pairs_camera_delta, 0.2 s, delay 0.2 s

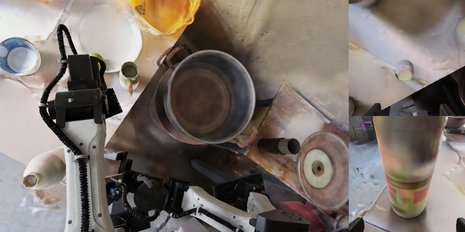R -219 155 555, -97 -22 9, 23 -97 8, 93. L -209 -24 574, -21 -4 98, 91 -38 18, 59. Camera 714, 24 -3 -97

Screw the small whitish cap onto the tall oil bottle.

R: position x=+6 y=-2 z=-40 rotation rx=+1.2 ry=-6.7 rz=+0.0 grip=+1 | L: position x=-7 y=+10 z=+12 rotation rx=-4.3 ry=-1.5 rz=-0.3 grip=+1
